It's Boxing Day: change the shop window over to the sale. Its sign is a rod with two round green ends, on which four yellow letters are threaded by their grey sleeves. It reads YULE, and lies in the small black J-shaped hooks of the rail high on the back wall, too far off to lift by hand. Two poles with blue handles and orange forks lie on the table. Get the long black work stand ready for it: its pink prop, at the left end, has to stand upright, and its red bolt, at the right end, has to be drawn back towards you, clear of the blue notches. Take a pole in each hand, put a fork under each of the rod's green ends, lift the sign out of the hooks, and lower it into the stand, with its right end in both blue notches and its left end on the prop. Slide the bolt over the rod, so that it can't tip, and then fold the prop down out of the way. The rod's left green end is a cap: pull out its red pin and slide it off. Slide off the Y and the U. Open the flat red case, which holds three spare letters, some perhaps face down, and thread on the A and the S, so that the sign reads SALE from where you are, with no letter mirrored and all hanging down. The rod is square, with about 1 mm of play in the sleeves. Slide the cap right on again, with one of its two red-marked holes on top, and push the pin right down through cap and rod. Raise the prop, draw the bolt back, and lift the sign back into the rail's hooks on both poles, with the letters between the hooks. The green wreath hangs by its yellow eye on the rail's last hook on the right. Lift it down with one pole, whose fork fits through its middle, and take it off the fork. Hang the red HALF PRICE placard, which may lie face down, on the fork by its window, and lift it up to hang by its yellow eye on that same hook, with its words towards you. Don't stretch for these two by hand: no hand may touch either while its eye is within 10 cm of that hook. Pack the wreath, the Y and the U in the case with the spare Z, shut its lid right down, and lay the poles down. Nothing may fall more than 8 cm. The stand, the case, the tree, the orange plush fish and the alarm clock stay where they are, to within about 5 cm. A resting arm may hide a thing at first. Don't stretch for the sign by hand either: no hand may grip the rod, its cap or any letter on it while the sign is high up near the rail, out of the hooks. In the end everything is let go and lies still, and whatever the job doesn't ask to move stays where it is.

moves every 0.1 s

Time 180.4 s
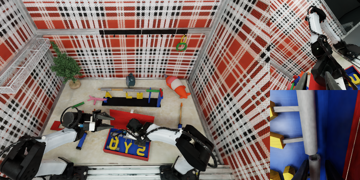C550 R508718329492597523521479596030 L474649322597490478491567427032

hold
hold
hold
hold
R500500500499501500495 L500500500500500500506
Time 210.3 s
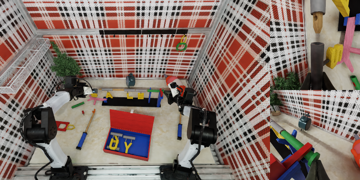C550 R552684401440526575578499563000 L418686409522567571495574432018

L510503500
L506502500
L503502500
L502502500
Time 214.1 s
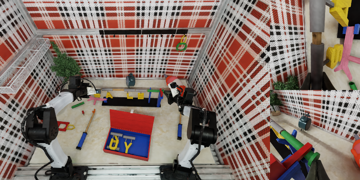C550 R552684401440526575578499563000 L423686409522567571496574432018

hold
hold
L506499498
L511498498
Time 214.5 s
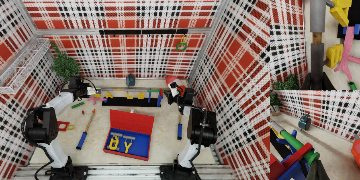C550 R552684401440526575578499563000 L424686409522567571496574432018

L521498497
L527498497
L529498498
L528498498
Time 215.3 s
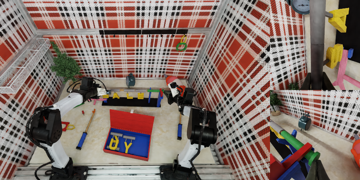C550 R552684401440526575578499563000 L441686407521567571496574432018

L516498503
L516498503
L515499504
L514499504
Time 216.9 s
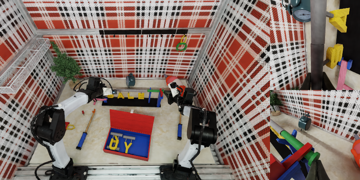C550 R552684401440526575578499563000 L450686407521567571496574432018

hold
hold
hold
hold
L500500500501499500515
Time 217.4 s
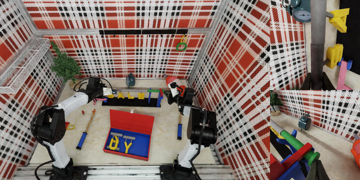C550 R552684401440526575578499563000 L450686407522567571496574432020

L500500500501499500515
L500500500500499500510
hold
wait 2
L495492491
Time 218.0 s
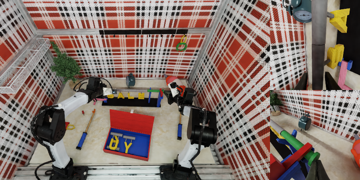C550 R552684401440526575578499563000 L450685407522566571496574433032

L492484481
L487474470
L484466461
L473476465497498496500
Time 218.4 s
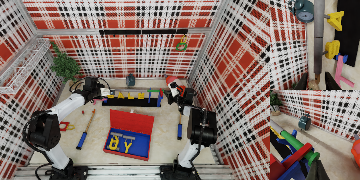C550 R552684401440526575578499563000 L448678401522565572497575434032

L464495472492497493500
L464511480489496493500
L464523484486496491500
L468524484486498488500
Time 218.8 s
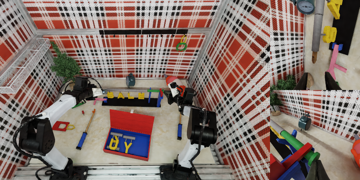C550 R552684401440526575578499563000 L436678397523569569506570429032

L472521485487499488500
L469523486487499487500
L471526486486499486500
L475528486486500486500
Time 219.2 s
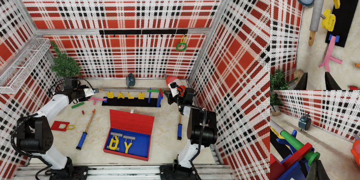C550 R552684401440526575578499563000 L425681396527571565516563424032

L473531485485499486500
L473529485485500485500
L476524486486500486500
L474522487487500486500
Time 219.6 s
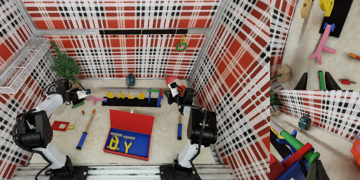C550 R552684401440526575578499563000 L412690394533576556529548417032

L473518489488501485500
L477515489489501486500
L474518488488501486500
L475519486488501485500
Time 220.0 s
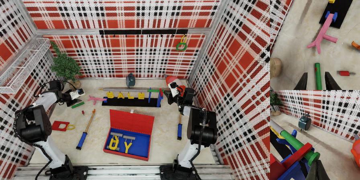C550 R552684401440526575578499563000 L401695394540577550538536415032

L478517487489502485500
L476518485488501485500
L476518485487501484500
L480515485488501485500
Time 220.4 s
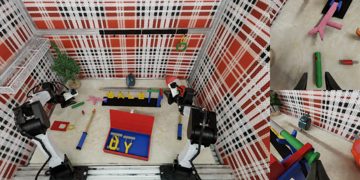C550 R552684401440526575578499563000 L389701395547577544545523413032

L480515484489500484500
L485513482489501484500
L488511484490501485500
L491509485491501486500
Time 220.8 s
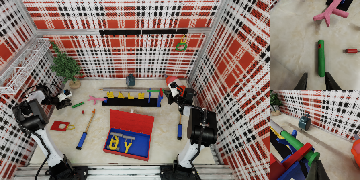C550 R552684401440526575578499563000 L380706394553575540549511414032

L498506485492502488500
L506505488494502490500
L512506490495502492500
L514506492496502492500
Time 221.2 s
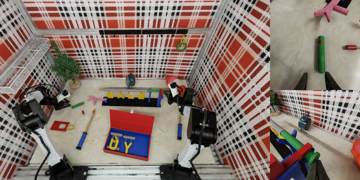C550 R552684401440526575578499563000 L378708393555574537550507413032

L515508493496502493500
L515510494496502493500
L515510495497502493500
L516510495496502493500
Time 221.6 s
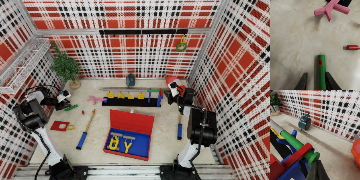C550 R552684401440526575578499563000 L379710394556574537549506413032

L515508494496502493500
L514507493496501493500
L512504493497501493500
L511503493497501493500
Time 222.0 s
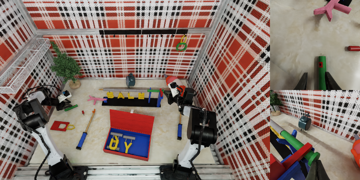C550 R552684401440526575578499563000 L379711394556574537549506413032

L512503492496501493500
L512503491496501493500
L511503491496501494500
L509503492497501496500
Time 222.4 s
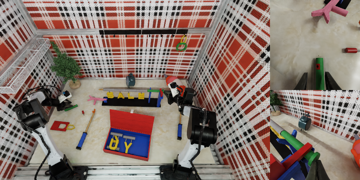C550 R552684401440526575578499563000 L381711393560572535549502413032

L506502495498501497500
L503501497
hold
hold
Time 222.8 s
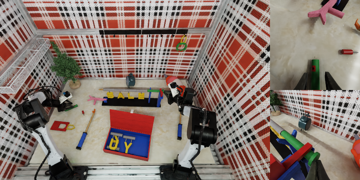C550 R552684401440526575578499563000 L383711392562571534549499413032

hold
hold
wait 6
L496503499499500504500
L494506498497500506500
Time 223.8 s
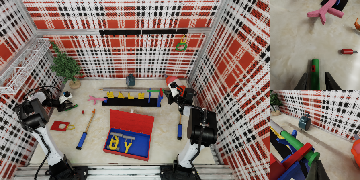C550 R552684401440526575578499563000 L383711392562571534548499412032

L492509497496500509500
L490511496495500511500
L490513495494500511500
L491513496494500511500
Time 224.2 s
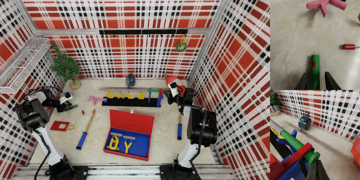C550 R552684401440526575578499563000 L381714391557576531548499412032

L492512497495500510500
L494512498496500507500
L495513499498500506500
L496514499498500504500
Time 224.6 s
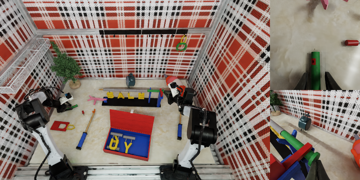C550 R552684401440526575578499563000 L380716390553580529548500412032

L497516499498499504500
L497513499498499503500
L497510499498499503500
L497507500499500503500
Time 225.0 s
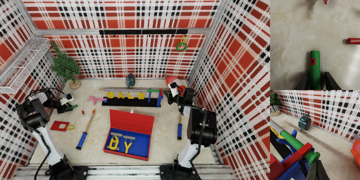C550 R552684401440526575578499563000 L380718390553580528548500412032

L497506500498500503500
L497506500498500503500
L497506500498499503500
L498504501
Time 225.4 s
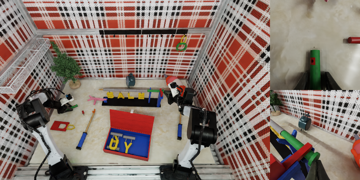C550 R552684401440526575578499563000 L379719390552580528548500412032

L498503501
L498503501
L498503500
L498503500
L498502499
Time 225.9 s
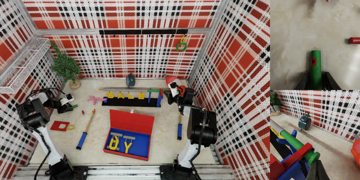C550 R552684401440526575578499563000 L379719390552581528548500412032

L499502499
L499502499
L498502499
L499502499
L498502499
L498502499499500501495
L499502499499500501495
L499502498499500501492
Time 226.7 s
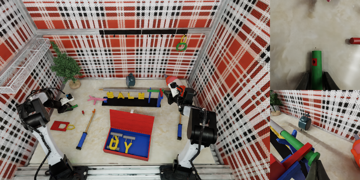C550 R552684401440526575578499563000 L379719391551581528548500412027

L499502498499500501492
L499502498500501500492
L499502498500501500492
L499502497499501500492
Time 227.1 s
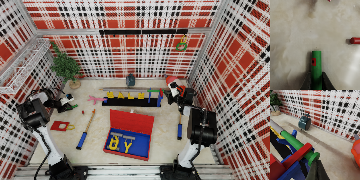C550 R552684401440526575578499563000 L379719391551581528548500412018

L499502498499500500493
L499502498499500500495
L499502498499500500495
L500489497499500500506
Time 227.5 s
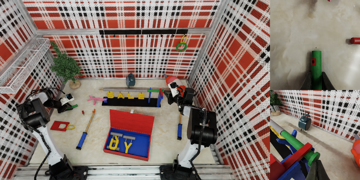C550 R552684401440526575578499563000 L379719391551581528548500412017

L500475497
L505461500502503500500
L510448504506505501500
L521444512514509500500
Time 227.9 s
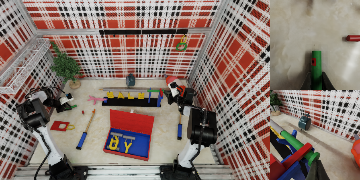C550 R552684401440526575578499563000 L379716390549584524546499411017

L531442518520513500500
L536443523524515501500
L538447524526516500500
L538450525527517499500
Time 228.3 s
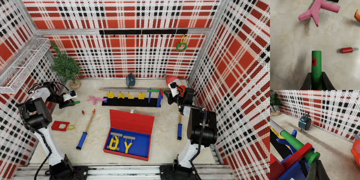C550 R552684401440526575578499563000 L387708394548583528533513406017

L538450526528517498500
L538449527529517498500
L539447526530518497500
L540445526530518497500
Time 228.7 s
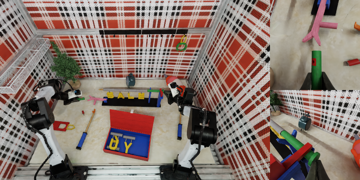C550 R552684401440526575578499563000 L396703399550579535517531406017

L539444525530519497500
L540443524530519497500
L541443523530519497500
L540447518525515497500
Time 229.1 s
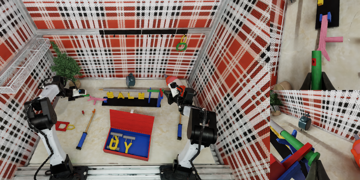C550 R552684401440526575578499563000 L406698404553574540501547412017

L538451513521512496500
L534455508517509495500
L529459505514507494500
L524462504512505493500
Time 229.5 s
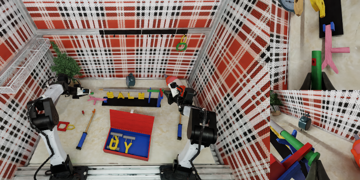C550 R552684401440526575578499563000 L413695407555572543494554416017

L522463503511504493500
L521463502510503493500
L521463501509503493500
L520463501509502493500
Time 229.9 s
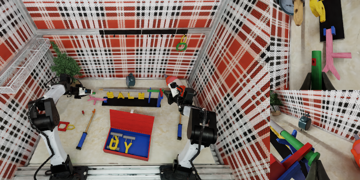C550 R552684401440526575578499563000 L417694407556571543493556417017

L519464501508502493500
L516465501508502493500
L513465502508502494500
L510465502508502494500
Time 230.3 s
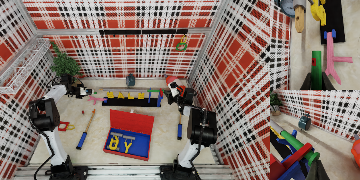C550 R552684401440526575578499563000 L419694407556570543493556418017

L510466501508502494500
L510466501508502494500
L510465501508502494500
L509468501507502494500
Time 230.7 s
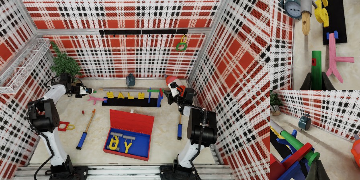C550 R552684401440526575578499563000 L419690407557568546494559420017

L509478500505502495500
L506490500502502496500
L504498500500501497500
L501502500
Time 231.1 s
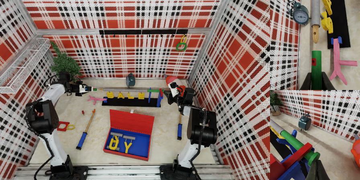C550 R552684401440526575578499563000 L421685407560564548495563422017

L500503500
L499503500
L499504500
L499504500
L499504500
L499503500
L499504500
L499503500
L500503500501500500500
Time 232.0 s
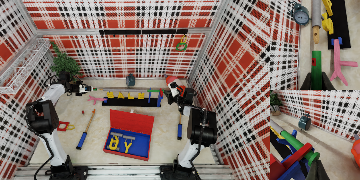C550 R552684401440526575578499563000 L421685407561563548496563422017

L501503500503500500500
L502502500505501499500
L503497502507501499500
L504490503509501499500
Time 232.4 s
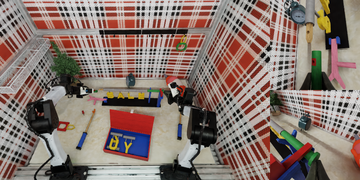C550 R552684401440526575578499563000 L422689406561563548496563423017

L505486504510501499500
L506483503511501498500
L506480504512501498500
L505481503510501498500
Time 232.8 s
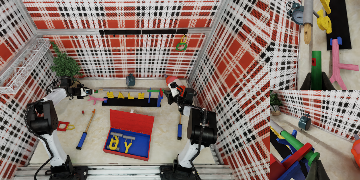C550 R552684401440526575578499563000 L422690406562559551497567426017

L504481504508501499500
L503482503506501499500
L503483502505501500500
L503484501504501500500
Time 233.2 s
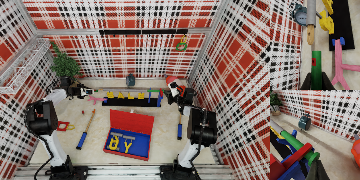C550 R552684401440526575578499563000 L423688407562557553497570428017

L503486500504501500500
L502490500
L501496501
hold
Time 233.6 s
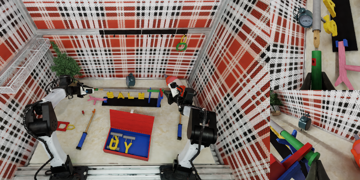C550 R552684401440526575578499563000 L423685407563555555496572431017

L500502500
L500503500
L500503500
L500502500
L499502500
L499502500
L499502500
L499502500
L499502500
L501502500
L502502501501500500500
L502502500
L501502500
hold
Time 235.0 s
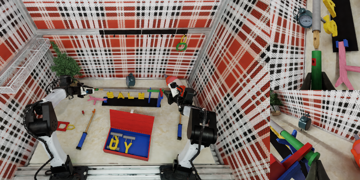C550 R552684401440526575578499563000 L424685407563555555496573432018

hold
hold
L504501499
L506500499
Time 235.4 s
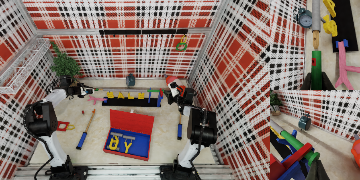C550 R552684401440526575578499563000 L424685407563555555496573432018

L509499500
L509497501
L505497501
L505498500
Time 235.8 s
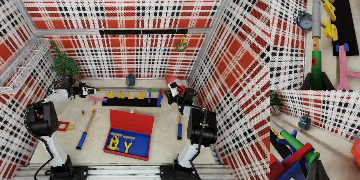C550 R552684401440526575578499563000 L427685407564554554497573432018

L505499499
L504499499
L502499500
hold
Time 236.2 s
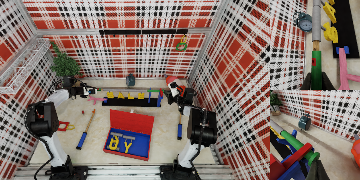C550 R552684401440526575578499563000 L429685407565554554497573432018

L498499500
L497499500501498502500
L497499500501498502500
L497499500
L498499501
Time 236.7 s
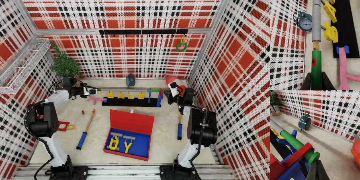C550 R552684401440526575578499563000 L429685407564554555497573432018

L498499501
hold
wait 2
L502499499498499500500
L504498499
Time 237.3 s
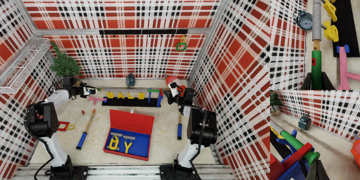C550 R552684401440526575578499563000 L429685407562555556497573432018

L508499498
L512498498
L513499499
L512499499
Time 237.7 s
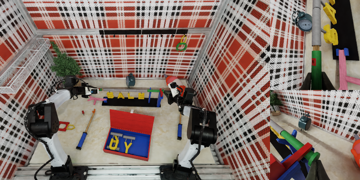C550 R552684401440526575578499563000 L432685407562556555497572431018

L507499500
L507499500
L508499500
L508499500
